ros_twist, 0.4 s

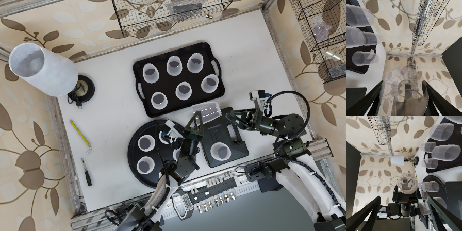R 274 -159 256, 57 81 -9, -1 -10 -99, 94. L 309 -43 234, 85 -53 5, -3 5 100, 76. Camera 254 64 974, 11 -3 -99, -29 -96 0

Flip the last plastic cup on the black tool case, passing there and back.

right_twist: {linear: {x: 0.000, y: 0.001, z: -0.001}, angular: {x: 0.00, y: 0.00, z: 0.00}}
right_gripper: {position: 0.094}
left_twist: {linear: {x: 0.000, y: 0.000, z: 0.001}, angular: {x: 0.00, y: 0.01, z: 0.00}}
left_gripper: {position: 0.035}
